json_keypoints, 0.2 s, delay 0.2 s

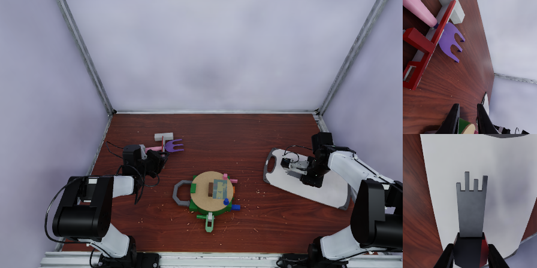R 295 -346 80, 24 -7 -97, 88 -40 25, 35. L 380 215 105, 74 -51 -44, 30 -34 89, 23. Camera -155 47 862, 66 2 -75, 1 -100 -2
{"right": {"points": [266.6, -336.9, 195.8, 271.0, -334.8, 72.8, 319.7, -356.9, 86.6]}, "left": {"points": [291.7, 275.5, 158.1, 386.9, 207.6, 123.9, 374.0, 222.1, 85.8]}}

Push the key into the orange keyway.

{"right": {"points": [266.8, -296.2, 211.6, 308.1, -302.8, 98.7, 325.6, -307.4, 107.1]}, "left": {"points": [297.0, 247.7, 179.8, 377.7, 164.5, 142.7, 371.4, 184.7, 106.9]}}
